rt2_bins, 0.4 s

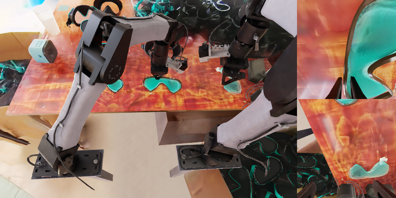R 263 -308 140, 0 0 -100, 97 -25 0, 91. L 351 -87 16, 0 -1 -100, -100 8 0, 15. Camera -85 -3 555, 51 -6 -86, -6 -100 3

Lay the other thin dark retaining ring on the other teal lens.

0 127 111 128 128 128 128 1 128 128 140 128 128 128 210
